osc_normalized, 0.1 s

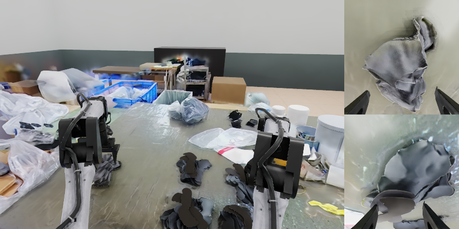R 503 -236 50, 11 19 -98, -85 53 1, 59. L 446 356 77, 1 1 -100, 27 -96 -1, 91. Camera -170 -83 560, 90 22 -37, 23 -97 0

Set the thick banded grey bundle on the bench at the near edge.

[0.000, 0.000, 0.000, 0.000, 0.000, 0.000, -0.30, 0.004, 0.002, -0.017, 0.004, -0.003, 0.000, -1.00]
